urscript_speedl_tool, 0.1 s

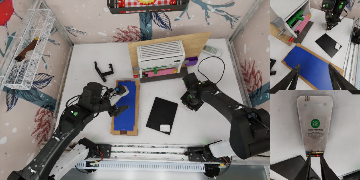R 238 823 249, 2 100 2, 72 0 -70, 23. L -104 654 227, 67 64 37, 48 0 -88, 71. Camera 853, -7 92 39, 100 8 0

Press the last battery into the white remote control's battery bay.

speedl(in_tool([0.002, 0.003, -0.006, 0.00, 0.00, 0.00]), a=5) # right
rq_move(196) # right
speedl(in_tool([0.000, 0.000, 0.000, 0.00, 0.00, 0.00]), a=5) # left
rq_move(59) # left
